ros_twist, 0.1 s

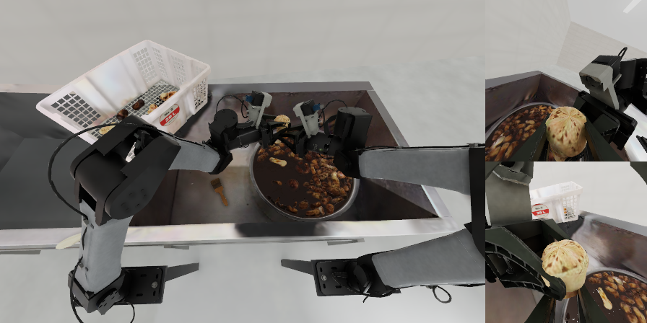R 389 -144 113, 54 76 -36, 75 -63 -20, 28. L 401 -139 152, 31 -95 5, -88 -27 38, 39. Camera 59 -2 564, 47 -3 -88, -3 -100 1

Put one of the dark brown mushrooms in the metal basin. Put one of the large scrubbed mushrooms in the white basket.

right_twist: {linear: {x: 0.000, y: 0.000, z: 0.000}, angular: {x: 0.00, y: 0.00, z: 0.00}}
right_gripper: {position: 0.056}
left_twist: {linear: {x: 0.000, y: 0.000, z: 0.000}, angular: {x: -0.01, y: -0.02, z: -0.01}}
left_gripper: {position: 0.038}
